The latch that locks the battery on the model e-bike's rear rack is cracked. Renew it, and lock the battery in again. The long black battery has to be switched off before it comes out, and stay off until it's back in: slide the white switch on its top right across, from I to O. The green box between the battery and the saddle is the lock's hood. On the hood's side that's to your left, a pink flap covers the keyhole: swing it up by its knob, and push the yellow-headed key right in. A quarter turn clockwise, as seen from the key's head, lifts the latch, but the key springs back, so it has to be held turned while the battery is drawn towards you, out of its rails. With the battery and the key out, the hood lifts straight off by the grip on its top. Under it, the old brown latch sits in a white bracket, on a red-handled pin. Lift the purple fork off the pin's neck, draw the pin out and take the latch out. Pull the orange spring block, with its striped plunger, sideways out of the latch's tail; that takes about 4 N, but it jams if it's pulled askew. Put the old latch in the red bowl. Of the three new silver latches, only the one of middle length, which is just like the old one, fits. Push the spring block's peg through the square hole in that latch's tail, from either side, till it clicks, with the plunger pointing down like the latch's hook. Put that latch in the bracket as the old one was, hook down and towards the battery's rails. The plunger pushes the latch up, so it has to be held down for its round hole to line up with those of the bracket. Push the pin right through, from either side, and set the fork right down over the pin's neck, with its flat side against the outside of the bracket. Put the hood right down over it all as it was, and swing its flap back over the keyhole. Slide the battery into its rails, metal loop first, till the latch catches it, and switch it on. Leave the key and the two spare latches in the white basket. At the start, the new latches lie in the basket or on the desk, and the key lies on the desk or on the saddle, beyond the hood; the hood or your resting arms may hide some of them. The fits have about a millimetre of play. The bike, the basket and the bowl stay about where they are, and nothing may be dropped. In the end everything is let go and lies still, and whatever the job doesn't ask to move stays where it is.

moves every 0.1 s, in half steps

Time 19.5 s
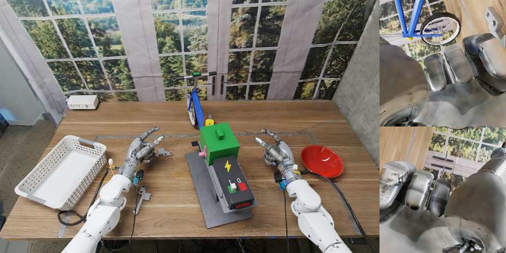C545 R569674409417491555453459422095e598649263 L473673410591484538474549583095e424648270

R491490484508496490460 L515492481500504506460
R483478471515490481460 L530482465503506514460
R471464447526482467461 L557468431505512524471
R463454432534474454480 L576462408505518530489
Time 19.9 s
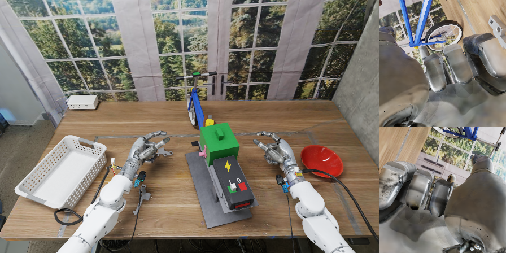C545 R564668402411499546455478413035e601647261 L480668402594495533472544586044e418647264

R461450428540468450492 L585456394506522534495
R465450432544466450500 L585456392506520534500
R471452439544466450500 L568464413503516526500
R475450445544464450500 L551472435503512518500
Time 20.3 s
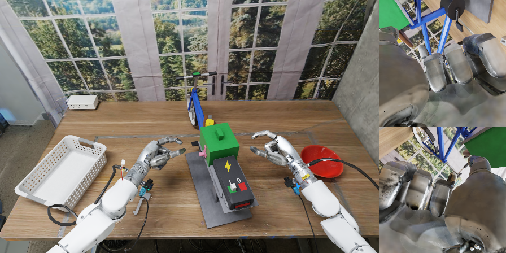C545 R556658388406521527477519405030e608642263 L494661385597514522475535590041e407641256

R480448451544464452500 L523488469502506510500
R482448455546462452500 L509496488
R482450459546462452500 L500504498
R482450465546462454500
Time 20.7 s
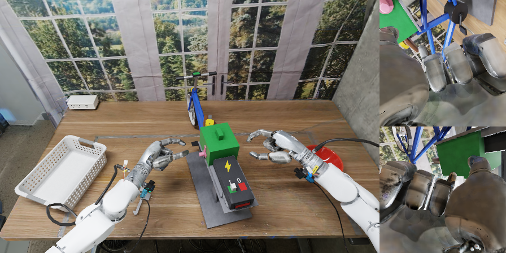C545 R551650377412547512515550414030e612634273 L496659382597516520475534591041e406640255

R480450465546460456500
R480452467546460454500
R478452469546460456500
R476450467546460456500
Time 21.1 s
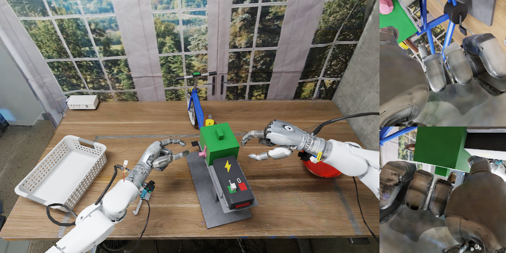C545 R546644369429570507554561442030e615622285 L496659382597516520475534591041e406640255

R476462459544456452500
R472468455544454452500e534390536
R466476452542452452500
R462478452542452452500
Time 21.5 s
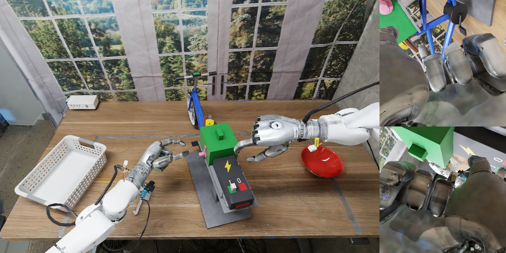C545 R540640360453587511585549481030e621603292 L496659382597516520475534591041e406640255

R455486448538450456500
R451492444534450458500
R458498454523460469500
R466500464515468477500
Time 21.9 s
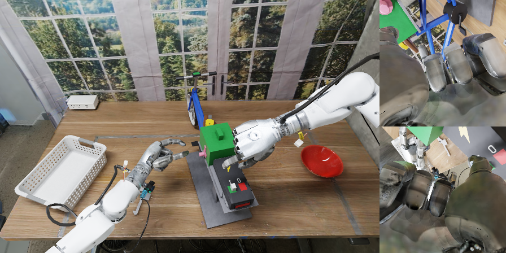C545 R532639351471594518595526516030e619592298 L496660382597516520475534591041e406640255

R483502481507484488500
R492498490504494496500
hold
hold
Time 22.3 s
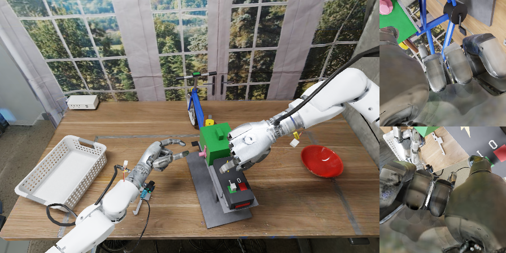C545 R531639349473595519595523521030e618589299 L496660382597516520475534591041e406640255

hold
hold
R501518484 L519498489508500502500
R502538466502502500500 L537498480518500503500
R508558460 L563500475520500501500
